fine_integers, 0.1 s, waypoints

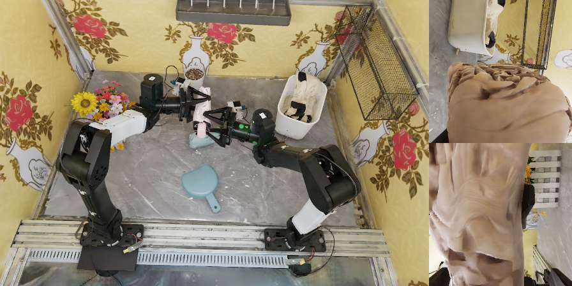R 316 0 221, 27 96 -3, -5 -2 -100, 88. L 383 13 233, 18 -97 -15, 2 -15 99, 67. Camera -191 -14 927, 52 -1 -85, 2 -100 3
31573,-9,22077,-15880,2510,-1842,8803,38291,1275,23324,17189,1485,1375,6704

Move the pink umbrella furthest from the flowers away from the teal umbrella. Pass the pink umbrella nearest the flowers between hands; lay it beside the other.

32228,1510,22554,-15761,2315,-1932,8489,38293,1275,23320,17122,1453,1452,2595
